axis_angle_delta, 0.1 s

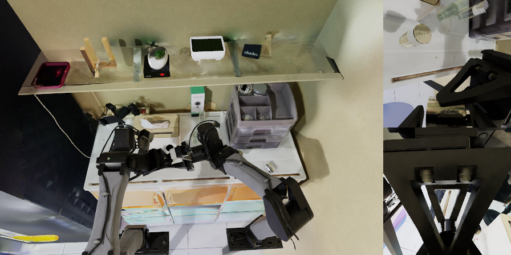R 240 105 180, -14 97 -22, 95 19 23, 31. L 237 116 187, 31 -61 -73, -1 -77 64, 56. Camera -86 33 903, 55 -3 -84, -5 -100 0

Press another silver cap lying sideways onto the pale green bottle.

right position: 0.1 0.1 0.5; rotation: 0.57 -0.79 0.20 1.4; gripper: 0.0
left position: 0.3 0.0 0.1; rotation: 0.11 -0.99 -0.07 0.7; gripper: 5.8
